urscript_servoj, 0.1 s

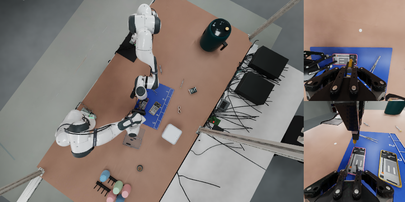R joints 1 31 35 -130 62 149 -136, 357 -112 28, -27 65 -71, 93 37 -1, 30. L joints -48 29 -13 -106 8 134 108, 339 -20 100, 0 0 -100, -15 99 0, 14. Camera 513 -136 1423, -7 10 -99, 84 54 0
servoj([0.0105, 0.5326, 0.6076, -2.2748, 1.0791, 2.5921, -2.3809]) # right
rq_move(169) # right
servoj([-0.8308, 0.5006, -0.2194, -1.8509, 0.1380, 2.3368, 1.8784]) # left
rq_move(214) # left

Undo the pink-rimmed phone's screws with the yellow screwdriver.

servoj([0.0231, 0.5839, 0.6018, -2.2390, 1.0811, 2.6211, -2.4031]) # right
rq_move(170) # right
servoj([-0.8356, 0.5145, -0.2151, -1.8394, 0.1398, 2.3399, 1.8613]) # left
rq_move(255) # left
